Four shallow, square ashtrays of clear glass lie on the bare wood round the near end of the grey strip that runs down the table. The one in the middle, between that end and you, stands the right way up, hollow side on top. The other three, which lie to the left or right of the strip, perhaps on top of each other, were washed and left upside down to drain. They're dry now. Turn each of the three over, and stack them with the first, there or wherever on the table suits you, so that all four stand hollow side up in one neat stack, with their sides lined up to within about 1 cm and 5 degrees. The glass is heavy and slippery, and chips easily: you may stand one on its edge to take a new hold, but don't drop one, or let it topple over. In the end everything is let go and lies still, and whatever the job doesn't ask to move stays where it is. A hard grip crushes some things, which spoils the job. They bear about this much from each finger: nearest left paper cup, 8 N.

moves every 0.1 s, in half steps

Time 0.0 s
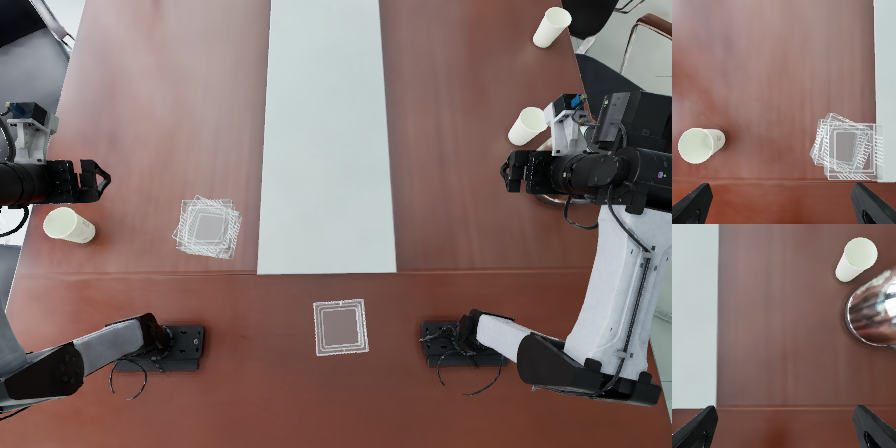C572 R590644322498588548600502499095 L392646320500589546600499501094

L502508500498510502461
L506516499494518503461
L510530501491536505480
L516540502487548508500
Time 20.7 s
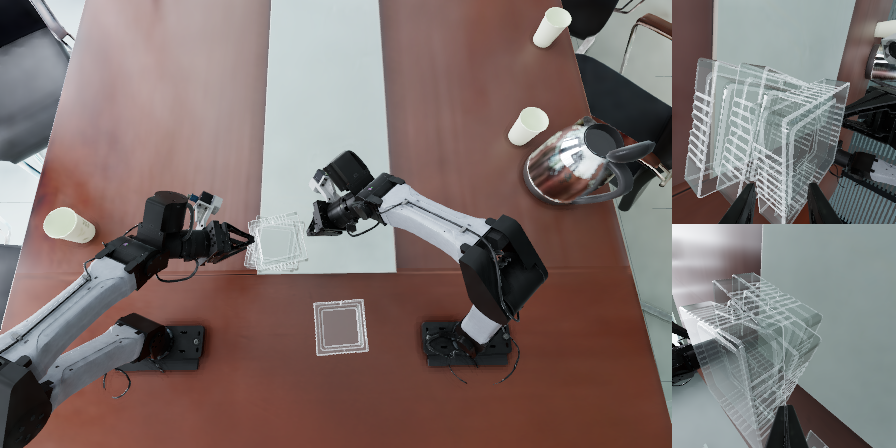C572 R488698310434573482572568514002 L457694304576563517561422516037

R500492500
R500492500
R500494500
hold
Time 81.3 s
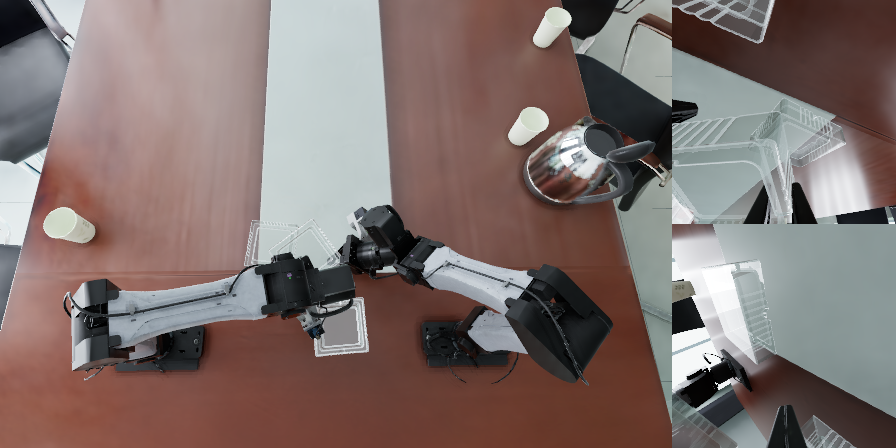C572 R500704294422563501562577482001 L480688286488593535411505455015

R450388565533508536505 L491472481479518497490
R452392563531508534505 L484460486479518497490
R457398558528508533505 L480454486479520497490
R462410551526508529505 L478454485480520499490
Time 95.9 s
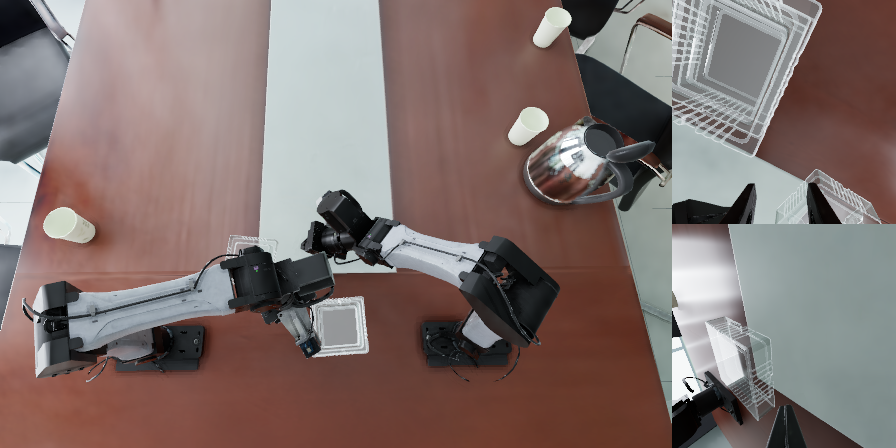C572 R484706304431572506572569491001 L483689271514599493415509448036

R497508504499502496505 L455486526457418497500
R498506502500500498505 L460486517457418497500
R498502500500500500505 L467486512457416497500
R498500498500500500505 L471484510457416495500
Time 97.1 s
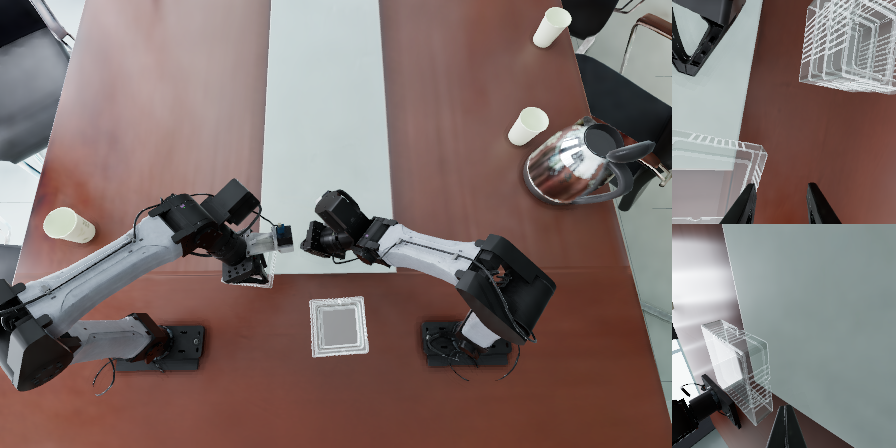C572 R484707304432573506573568491001 L467690285540587473518464409036

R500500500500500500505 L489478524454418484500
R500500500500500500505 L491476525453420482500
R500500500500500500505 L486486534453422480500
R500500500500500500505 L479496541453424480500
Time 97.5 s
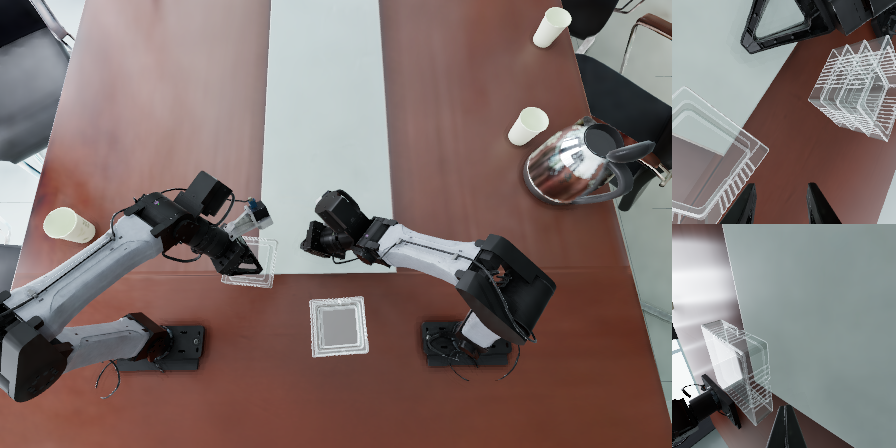C572 R484707304432573506573568491001 L462691290557579476553443438036

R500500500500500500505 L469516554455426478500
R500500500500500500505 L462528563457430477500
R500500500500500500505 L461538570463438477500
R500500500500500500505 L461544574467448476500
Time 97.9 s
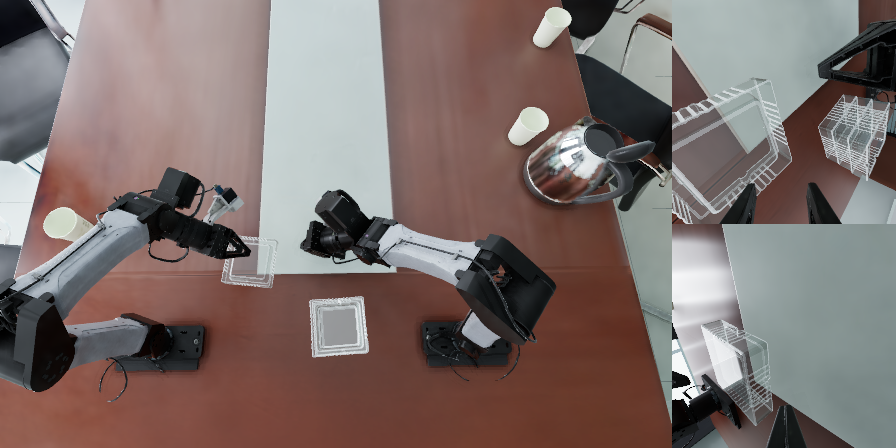C572 R484707304432573506573568491001 L453698300569570484566429475036

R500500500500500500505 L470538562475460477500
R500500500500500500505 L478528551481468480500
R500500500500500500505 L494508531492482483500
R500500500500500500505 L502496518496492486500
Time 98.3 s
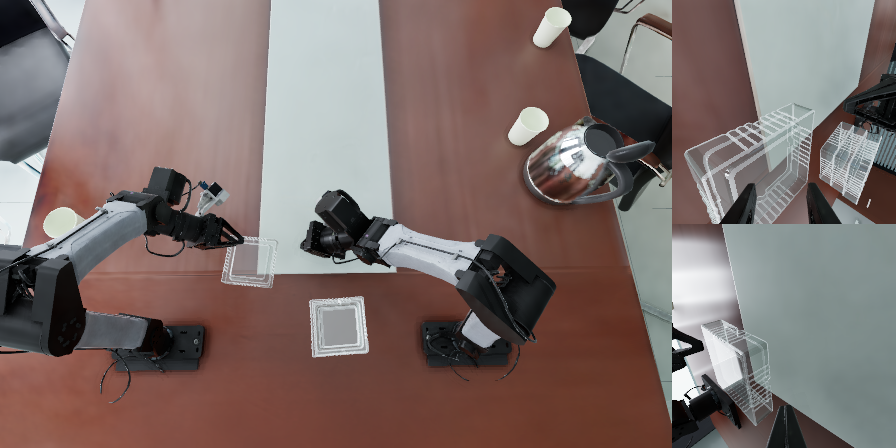C572 R484707304432573506573568491001 L449704307575565490565424493036

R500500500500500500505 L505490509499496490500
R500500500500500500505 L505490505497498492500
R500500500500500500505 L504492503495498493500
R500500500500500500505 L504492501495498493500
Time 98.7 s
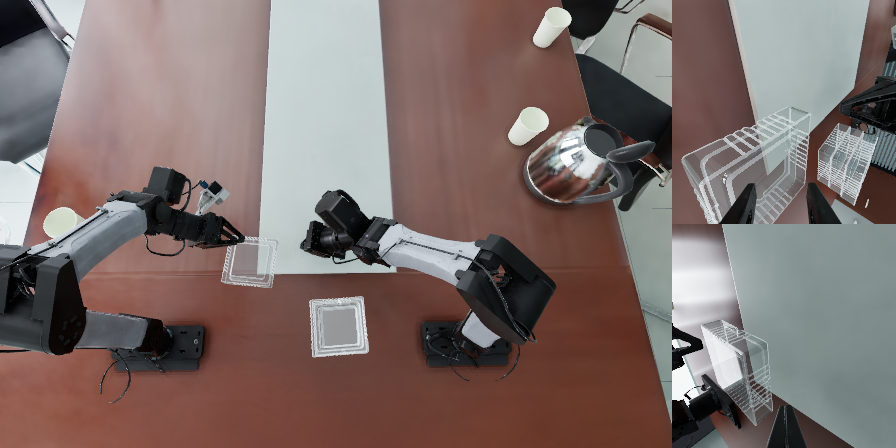C572 R484707304432573506573568491001 L449704307576564491564423492036

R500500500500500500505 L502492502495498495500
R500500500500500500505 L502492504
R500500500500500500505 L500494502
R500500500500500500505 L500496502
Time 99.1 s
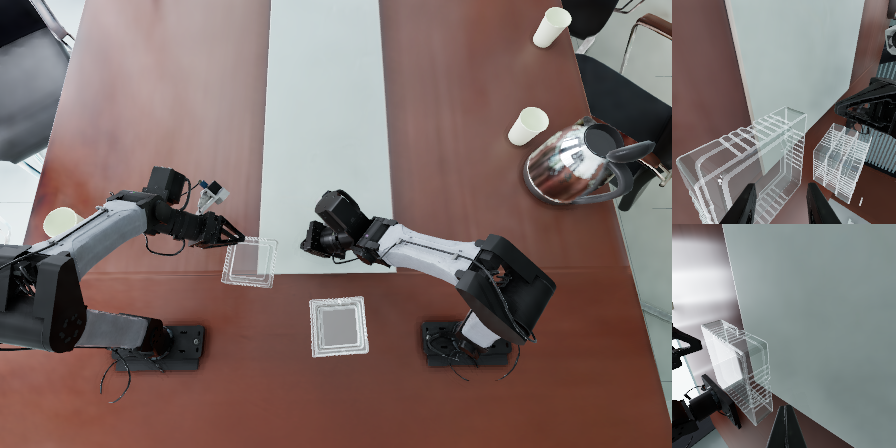C572 R484707304432573506573568491001 L449703307578562490562422494036

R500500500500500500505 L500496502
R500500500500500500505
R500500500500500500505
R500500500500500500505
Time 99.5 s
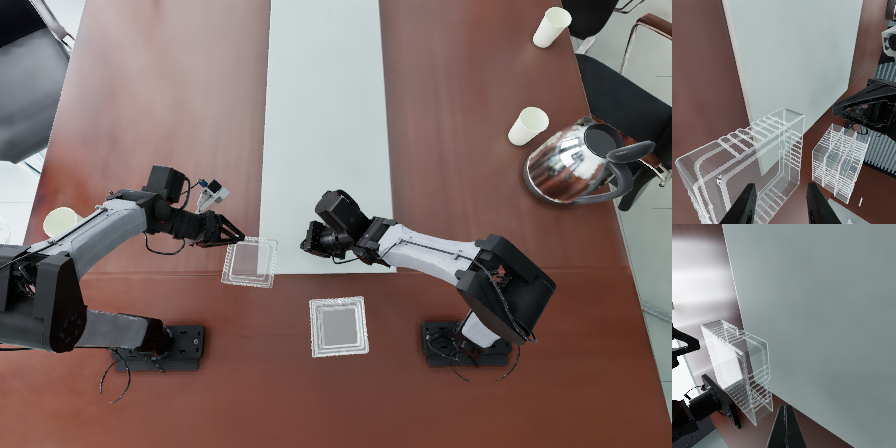C572 R484707304432573506573568491001 L449703308578562490562421494036

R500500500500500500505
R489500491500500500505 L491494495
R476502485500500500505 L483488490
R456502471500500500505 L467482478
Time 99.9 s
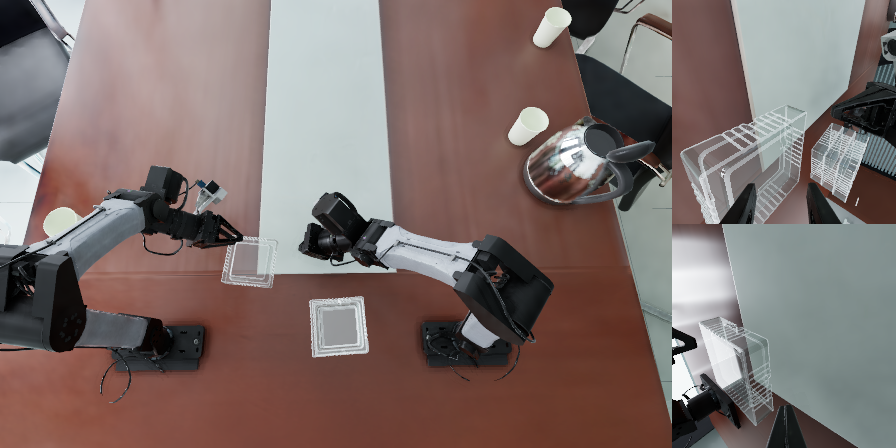C572 R483707303433574506573567491001 L448703307578562490562422497036

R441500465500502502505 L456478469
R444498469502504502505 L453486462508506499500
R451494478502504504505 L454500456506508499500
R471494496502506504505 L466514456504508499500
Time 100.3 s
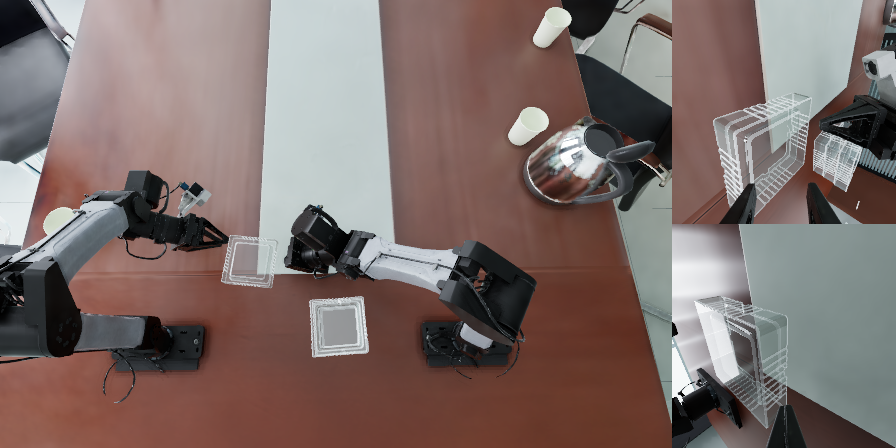C572 R474708296433575504574567492001 L440701305578562493561421497036

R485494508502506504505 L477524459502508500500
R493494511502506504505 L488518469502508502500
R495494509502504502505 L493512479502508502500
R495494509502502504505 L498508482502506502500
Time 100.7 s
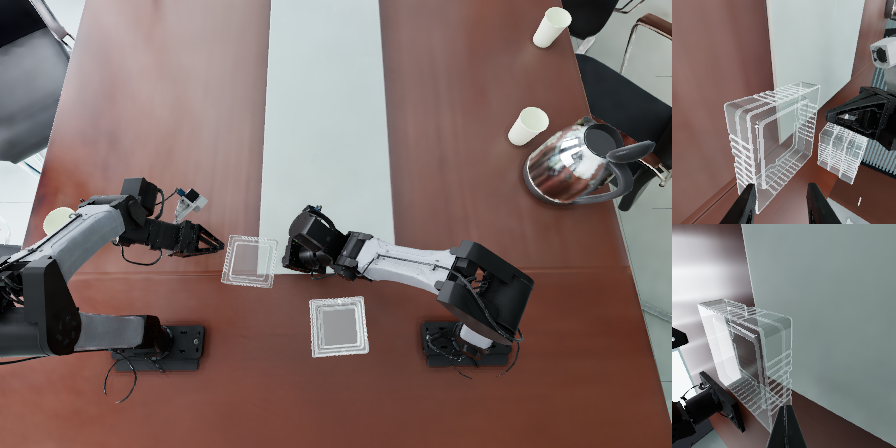C572 R473708296433574506574567491001 L438702302579561492561421495036

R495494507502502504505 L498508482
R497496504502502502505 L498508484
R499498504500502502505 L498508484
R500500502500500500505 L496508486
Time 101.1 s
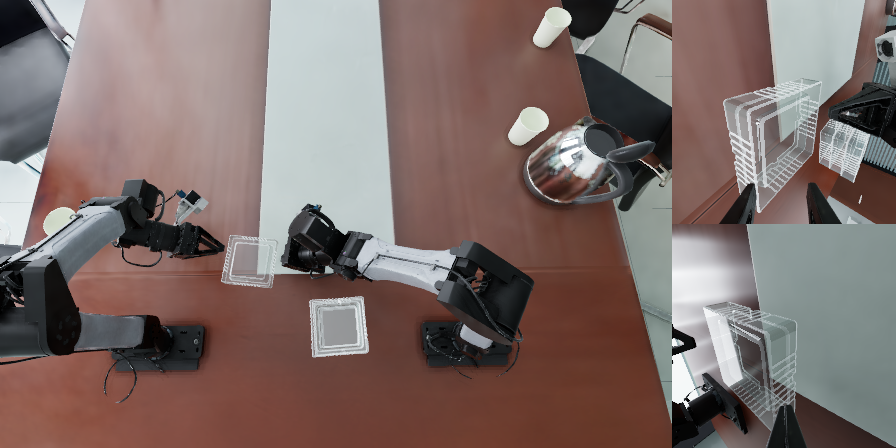C572 R473708297433574507573568491001 L438703301579561491561421494036

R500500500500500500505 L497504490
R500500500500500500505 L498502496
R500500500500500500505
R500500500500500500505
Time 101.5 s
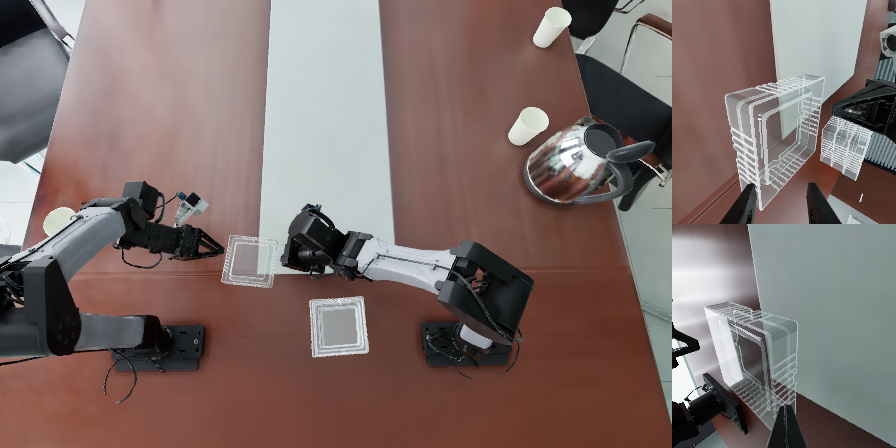C572 R473708297433574507573568491001 L438703300578561490561421494036

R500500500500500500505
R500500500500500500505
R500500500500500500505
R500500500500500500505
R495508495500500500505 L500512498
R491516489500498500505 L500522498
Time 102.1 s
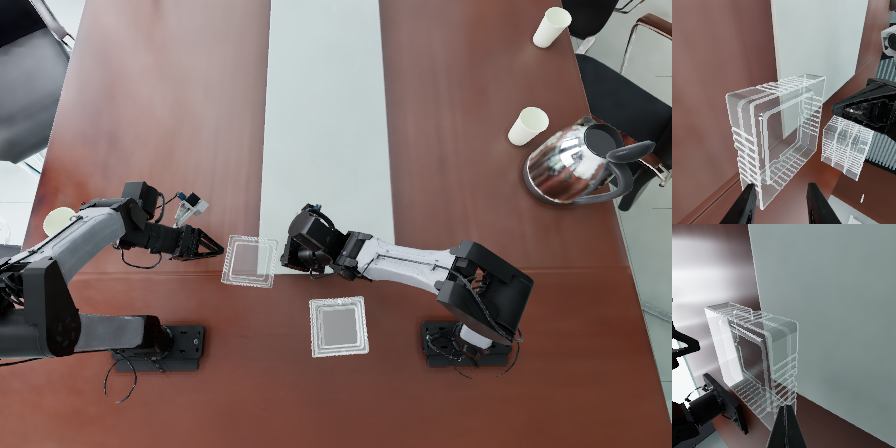C572 R472708297432573507573568491001 L438704300578562490561421494036

R491524489500498500505 L500530500
R494528489500498500505 L501532504
R497524494500500500505 L501530508
R501520496500500500505 L501524508
